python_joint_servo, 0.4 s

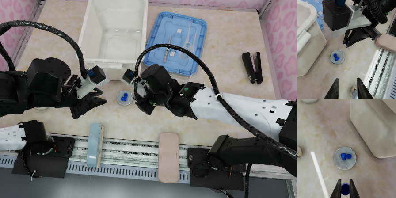R joints 56 75 38 -9 -5 -7, 181 -9 94, 30 62 -73, 90 -43 1, 14. L joints -59 45 44 -45 0 0, 126 88 187, 35 -60 -72, -87 -50 0, 30. Camera -99 -71 704, 41 3 -91, 8 -100 0
right.servo_j([0.977, 1.305, 0.655, -0.164, -0.091, -0.120])
right.gripper.move(0.014)
left.servo_j([-1.033, 0.787, 0.774, -0.788, -0.002, 0.009])
left.gripper.move(0.030)

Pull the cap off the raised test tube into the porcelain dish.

right.servo_j([1.037, 1.375, 0.607, 0.094, -0.001, -0.003])
right.gripper.move(0.000)
left.servo_j([-1.035, 0.779, 0.791, -0.809, -0.006, 0.002])
